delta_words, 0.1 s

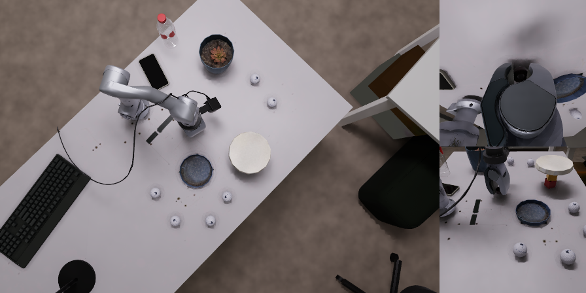R -108 1291 179, -1 100 0, 53 0 -85, 39. Camera 1324, 0 100 7, 100 0 0

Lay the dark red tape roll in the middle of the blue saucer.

R right 10 up 22 near 22 cw 3 close 39
